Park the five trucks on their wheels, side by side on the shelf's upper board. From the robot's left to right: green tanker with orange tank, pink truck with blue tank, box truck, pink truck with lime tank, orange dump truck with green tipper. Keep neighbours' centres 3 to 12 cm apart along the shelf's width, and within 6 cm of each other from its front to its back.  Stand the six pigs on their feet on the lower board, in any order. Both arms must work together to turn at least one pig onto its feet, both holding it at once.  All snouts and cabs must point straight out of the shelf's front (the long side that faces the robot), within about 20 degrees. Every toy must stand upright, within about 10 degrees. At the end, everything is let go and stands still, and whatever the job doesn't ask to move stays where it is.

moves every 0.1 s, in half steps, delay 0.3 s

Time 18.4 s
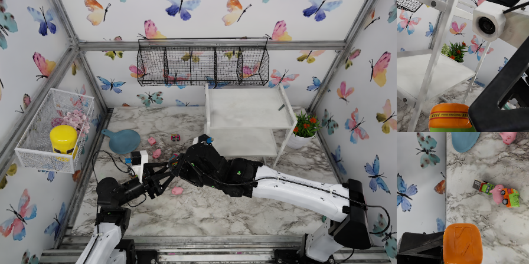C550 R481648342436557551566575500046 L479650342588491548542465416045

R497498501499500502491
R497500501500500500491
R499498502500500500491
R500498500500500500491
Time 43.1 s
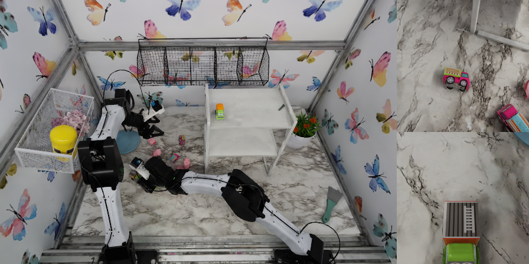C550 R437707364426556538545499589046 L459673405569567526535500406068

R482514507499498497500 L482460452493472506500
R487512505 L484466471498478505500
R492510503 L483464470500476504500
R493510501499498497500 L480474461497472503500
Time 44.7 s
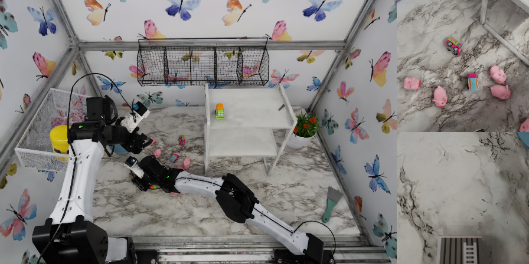C550 R431710367426556537544499590046 L452645370544570556575505434068

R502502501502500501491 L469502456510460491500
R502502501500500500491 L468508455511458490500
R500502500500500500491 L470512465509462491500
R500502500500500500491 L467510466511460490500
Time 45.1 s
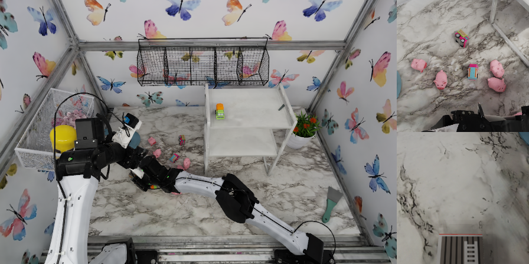C550 R431710367426556537544498590037 L450642356535565567586506449068

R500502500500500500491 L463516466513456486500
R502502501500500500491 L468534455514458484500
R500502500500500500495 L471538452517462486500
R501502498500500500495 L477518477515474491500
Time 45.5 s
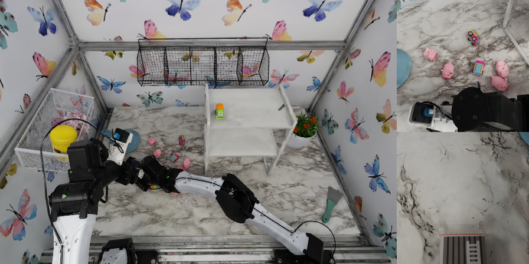C550 R431710367426556537544498590026 L447643345526559577594505465068

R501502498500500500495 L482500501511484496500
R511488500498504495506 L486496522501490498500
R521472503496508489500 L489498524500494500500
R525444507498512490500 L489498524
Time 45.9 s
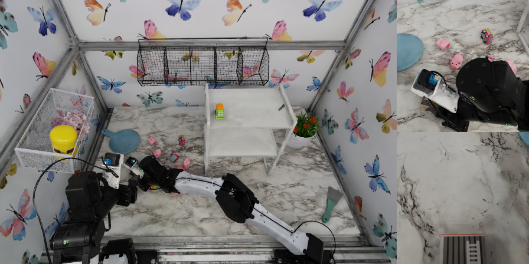C550 R431710367425555537544498590026 L444648334517551584598500480068

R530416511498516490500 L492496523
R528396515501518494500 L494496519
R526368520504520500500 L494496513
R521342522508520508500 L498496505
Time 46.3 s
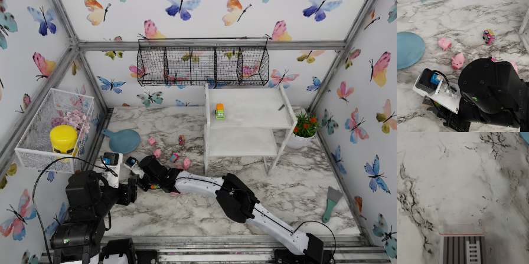C550 R432710367427557537544498590026 L444648335516552584598499482068

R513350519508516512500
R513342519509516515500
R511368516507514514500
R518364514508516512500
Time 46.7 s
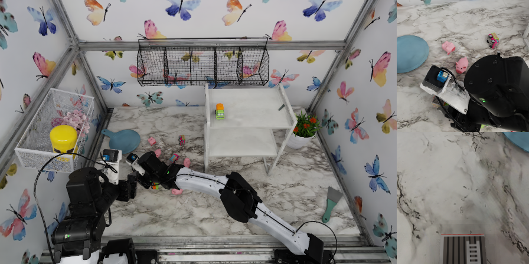C550 R436704368434562542550495587026 L443647337514551585599500483068

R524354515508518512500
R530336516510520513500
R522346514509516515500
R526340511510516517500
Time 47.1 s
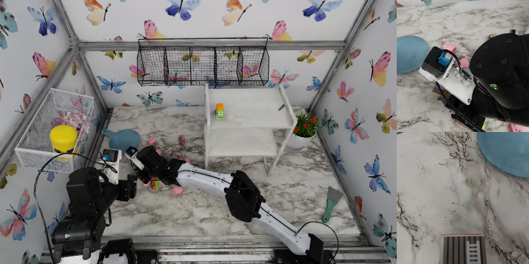C550 R437696370435561546554494584026 L443647338514551585599500484068

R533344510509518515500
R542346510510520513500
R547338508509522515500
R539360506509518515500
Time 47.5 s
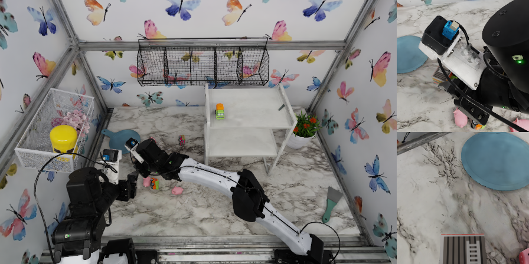C550 R440683371437558551559493581026 L443648338514551585599500484068

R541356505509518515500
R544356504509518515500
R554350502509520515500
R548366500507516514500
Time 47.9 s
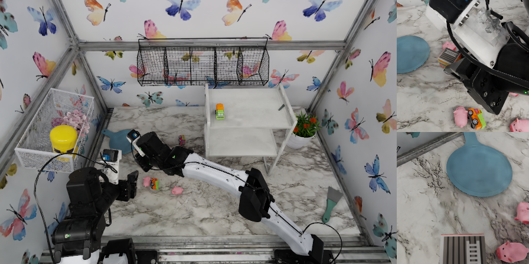C550 R444672372440556557564492576026 L443648338514551585599500484068

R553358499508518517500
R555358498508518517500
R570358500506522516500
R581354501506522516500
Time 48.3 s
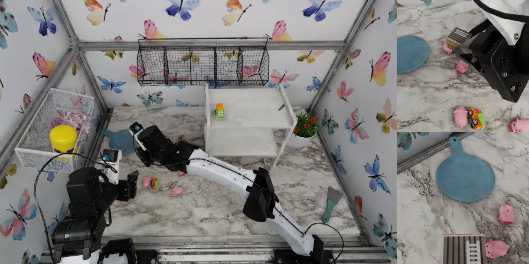C550 R448662373442554561568491572026 L443648338514551585599500484068

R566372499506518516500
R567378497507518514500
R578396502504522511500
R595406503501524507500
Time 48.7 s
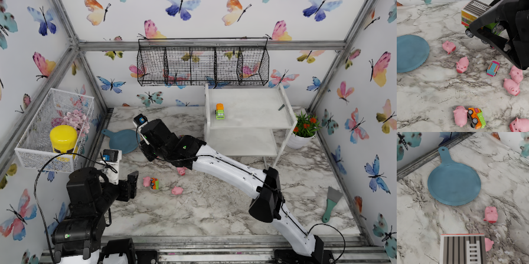C550 R454651372445552565573492568026 L443648337514551585599500484068

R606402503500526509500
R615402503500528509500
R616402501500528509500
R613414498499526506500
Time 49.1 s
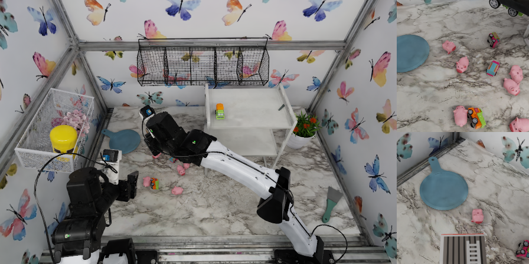C550 R461642372448551569577492563026 L443648337514551585599500484068

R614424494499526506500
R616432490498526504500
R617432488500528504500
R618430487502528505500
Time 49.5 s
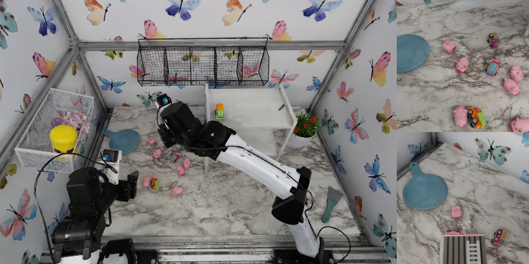C550 R475632373455550574583494555026 L443648337514551585599500484068

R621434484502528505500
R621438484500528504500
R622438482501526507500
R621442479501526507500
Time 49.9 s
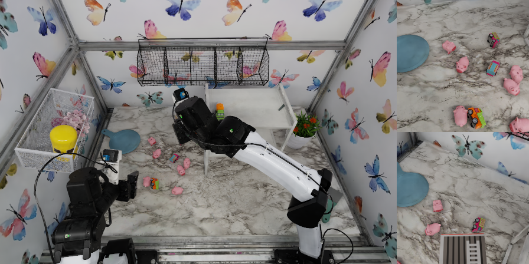C550 R488626372462551577588494547026 L443648337514551585599500484068

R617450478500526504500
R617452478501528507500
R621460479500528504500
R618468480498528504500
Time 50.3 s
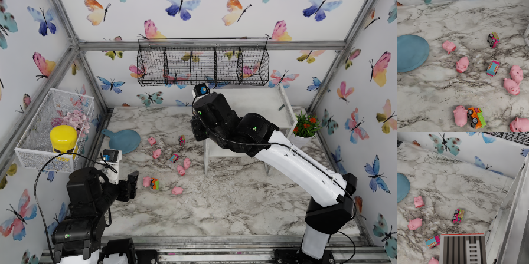C550 R502621370470552580592495538026 L443648337514551585599500484068

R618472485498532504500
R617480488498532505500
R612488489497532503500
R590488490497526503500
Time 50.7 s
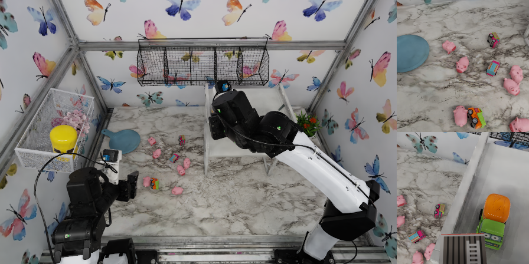C550 R516617368478552582596497528026 L443648337514551585599500484068

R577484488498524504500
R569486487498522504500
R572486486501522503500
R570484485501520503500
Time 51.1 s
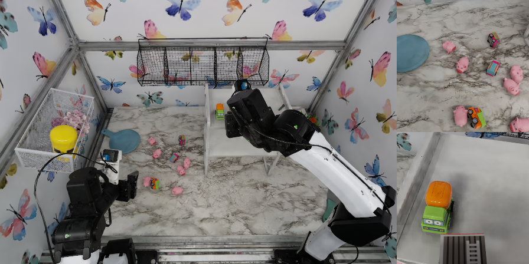C550 R527618368487555582598497517026 L443648337514551585599500484068

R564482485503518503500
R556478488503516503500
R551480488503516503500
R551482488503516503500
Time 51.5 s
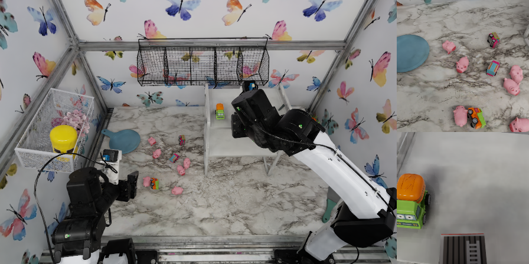C550 R533619368493557582599498511026 L443648337514551585599500484068

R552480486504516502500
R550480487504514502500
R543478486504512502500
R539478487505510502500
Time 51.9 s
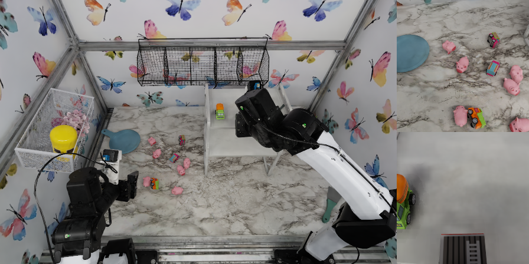C550 R536620368496558581600498507026 L443648337514551585599500484068

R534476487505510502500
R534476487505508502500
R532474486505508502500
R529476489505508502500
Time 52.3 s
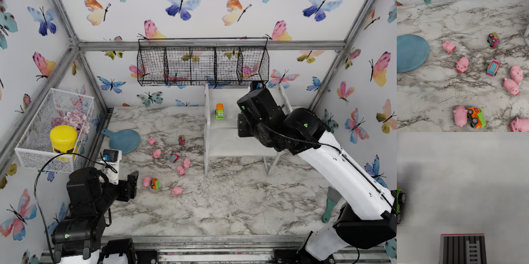C550 R538620368497559581600498505026 L443648337514551585599500484068

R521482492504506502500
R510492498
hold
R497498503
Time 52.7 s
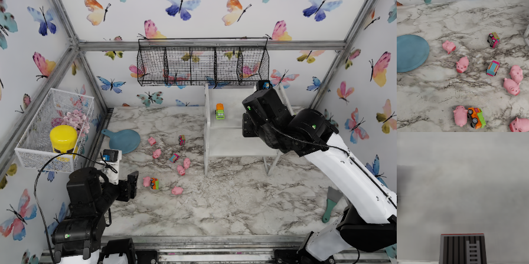C550 R542618366499557582600499502026 L443648337514551585599500484068

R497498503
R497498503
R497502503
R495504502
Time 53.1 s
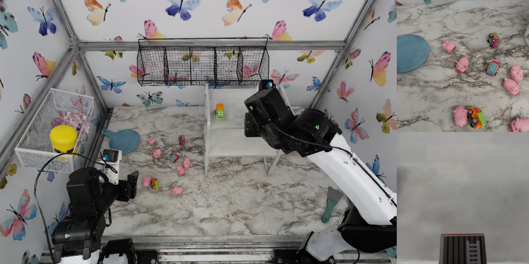C550 R543617366500557582600499501026 L443648337514551585599500484068

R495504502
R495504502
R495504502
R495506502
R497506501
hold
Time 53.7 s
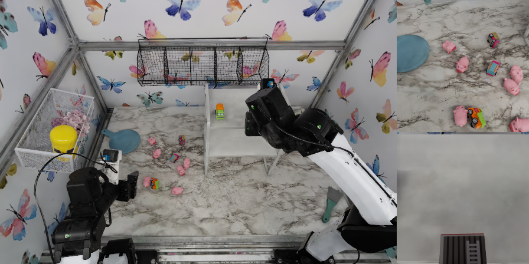C550 R543616366500556583600499500026 L443648337514551585599500484068

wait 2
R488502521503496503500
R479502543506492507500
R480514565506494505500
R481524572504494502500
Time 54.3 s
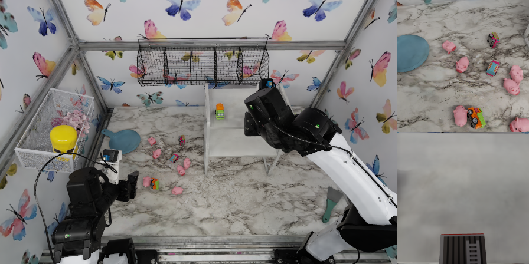C550 R542617367500556583600499500026 L443648337514551585599500484068

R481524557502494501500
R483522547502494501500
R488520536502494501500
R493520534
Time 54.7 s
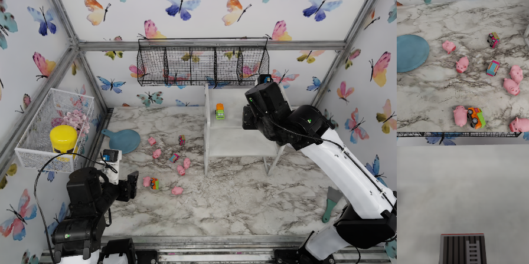C550 R542620376500555583600500499026 L443648337514551585599500484068

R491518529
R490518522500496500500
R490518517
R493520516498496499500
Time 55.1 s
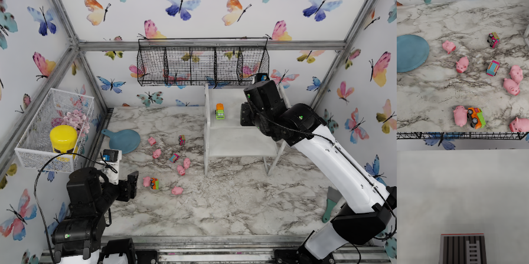C550 R543622380500555584600500499026 L443648337514551585599500484068

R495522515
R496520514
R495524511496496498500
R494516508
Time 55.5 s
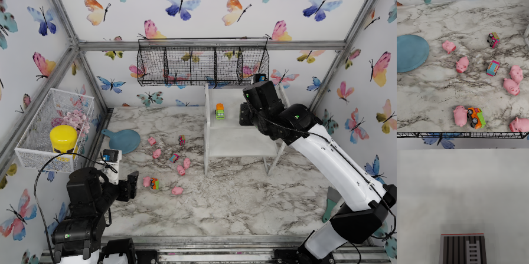C550 R542624382501555583600500499026 L443648337514551585599500484068

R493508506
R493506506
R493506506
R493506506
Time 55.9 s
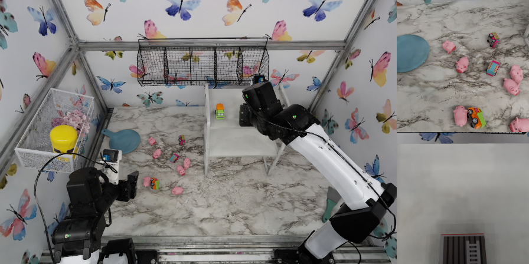C550 R543626383501557582600499499026 L443648337514551585599500484068

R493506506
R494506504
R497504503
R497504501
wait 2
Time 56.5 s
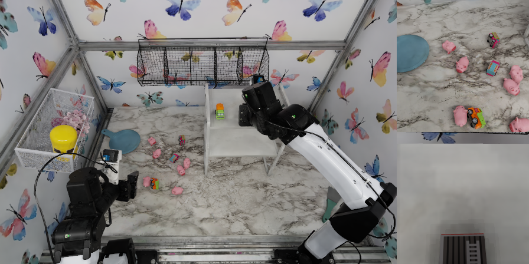C550 R542627384500557582600499501026 L443648337514551585599500484068

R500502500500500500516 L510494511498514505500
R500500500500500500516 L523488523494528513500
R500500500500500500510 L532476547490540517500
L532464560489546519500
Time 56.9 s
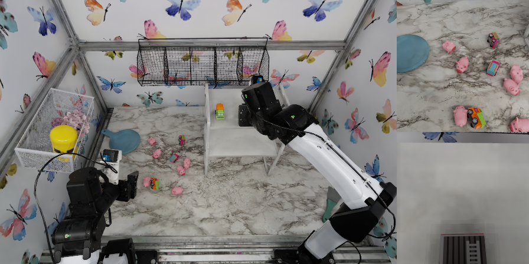C550 R542627384499557582600499501029 L443648337515551585599500483068

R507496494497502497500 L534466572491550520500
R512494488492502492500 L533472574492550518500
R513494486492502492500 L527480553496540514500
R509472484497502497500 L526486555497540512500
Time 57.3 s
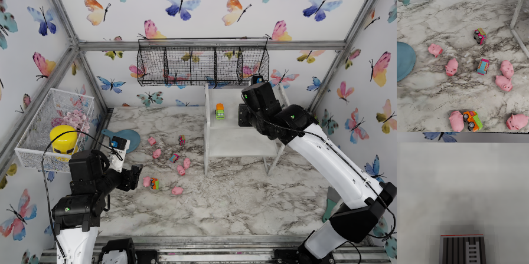C550 R542627384499557582600499501041 L446645346525558578594504467068

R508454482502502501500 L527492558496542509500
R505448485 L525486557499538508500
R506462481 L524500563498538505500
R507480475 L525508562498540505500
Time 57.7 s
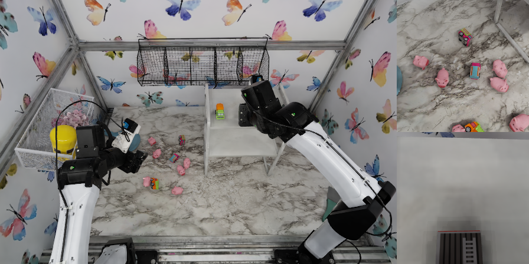C550 R542626383501559581600497501041 L450644357536565567585507448068

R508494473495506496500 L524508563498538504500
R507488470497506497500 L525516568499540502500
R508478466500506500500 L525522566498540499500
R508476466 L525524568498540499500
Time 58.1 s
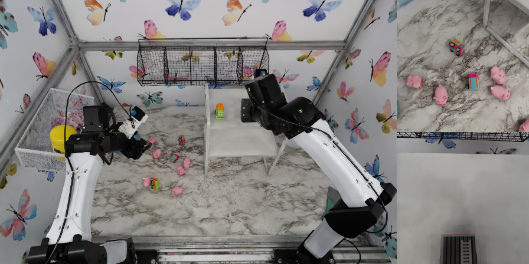C550 R543621382500558582600498502041 L452645369545568559575508434068

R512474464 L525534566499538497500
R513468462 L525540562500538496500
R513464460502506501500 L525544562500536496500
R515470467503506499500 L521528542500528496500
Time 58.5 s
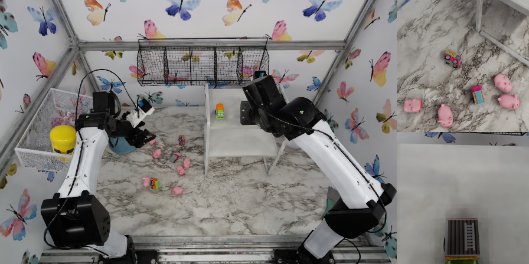C550 R542620379501559581600497501041 L455650382553569549563507422068

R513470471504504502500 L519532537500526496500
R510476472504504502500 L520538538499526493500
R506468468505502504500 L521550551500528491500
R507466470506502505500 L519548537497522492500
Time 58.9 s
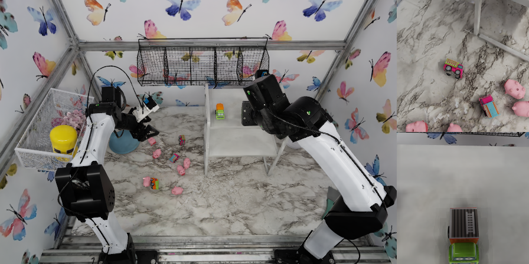C550 R542617375500559581600498501041 L457658392560569541551506414068

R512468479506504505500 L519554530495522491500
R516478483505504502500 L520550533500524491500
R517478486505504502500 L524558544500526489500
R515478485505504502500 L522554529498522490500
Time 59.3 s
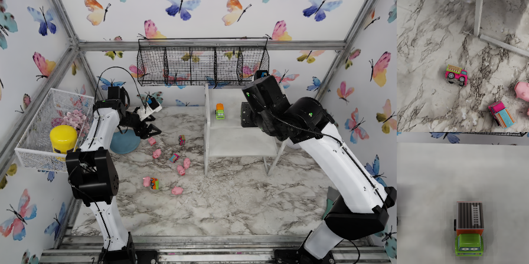C550 R540615373499558581600498503041 L458666400565568534543504410068

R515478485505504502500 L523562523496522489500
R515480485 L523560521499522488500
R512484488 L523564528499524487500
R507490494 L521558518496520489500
